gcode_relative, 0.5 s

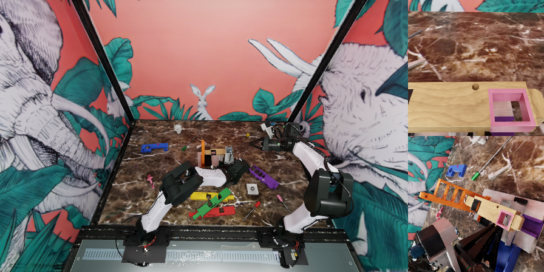R 376 -191 212, 35 84 -41, 38 -53 -76, 0. L 380 -75 80, 92 4 -40, 5 -100 0, 8. Camera -129 56 874, 64 -1 -77, 1 -100 1

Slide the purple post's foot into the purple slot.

T2 G91 G1 X-0.6 Y-4.9 Z2.3 A-1.3 B0.0 C-0.6 S0.0
